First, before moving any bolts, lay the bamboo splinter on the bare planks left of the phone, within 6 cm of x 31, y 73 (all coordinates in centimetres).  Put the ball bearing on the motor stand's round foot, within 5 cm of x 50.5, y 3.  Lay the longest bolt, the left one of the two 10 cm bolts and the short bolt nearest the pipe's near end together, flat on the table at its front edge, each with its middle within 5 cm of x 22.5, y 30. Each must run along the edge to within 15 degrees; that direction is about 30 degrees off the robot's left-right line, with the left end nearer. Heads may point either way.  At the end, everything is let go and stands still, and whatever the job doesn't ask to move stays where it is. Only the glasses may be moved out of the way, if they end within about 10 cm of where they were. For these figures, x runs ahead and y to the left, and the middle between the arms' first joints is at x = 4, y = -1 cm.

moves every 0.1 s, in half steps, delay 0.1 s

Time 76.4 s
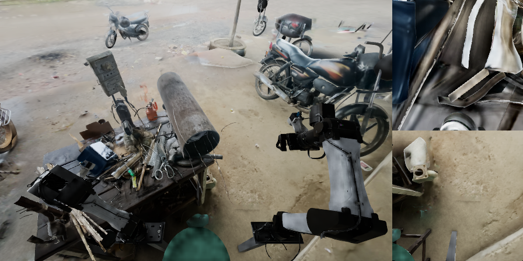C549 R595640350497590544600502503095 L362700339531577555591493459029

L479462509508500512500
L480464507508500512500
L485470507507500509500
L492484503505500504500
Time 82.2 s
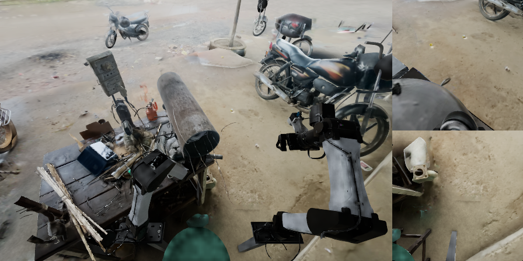C549 R595640350497590544600502503095 L503697389528535589595501470029

L499494504
hold
hold
L501504498
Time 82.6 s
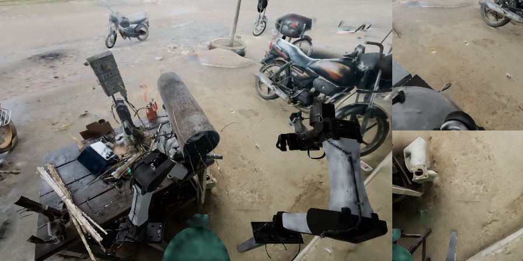C549 R595640350497590544600502503095 L503696390527533590596500471029

L501504498
L501504498
L501504498
L501504498
L501504498
L501504498
L501504498
L499506497495502502500
L499510497492502503500
L499512497488504504500
L500512500484506503500
L500510500482508502500
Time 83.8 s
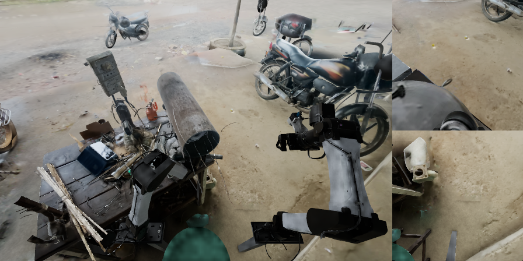C549 R595640350497590544600502503095 L502699390527539588596501471029

L501508498480508501500
L501506496480510501500
L502500494480510501500
L502494494483508500500
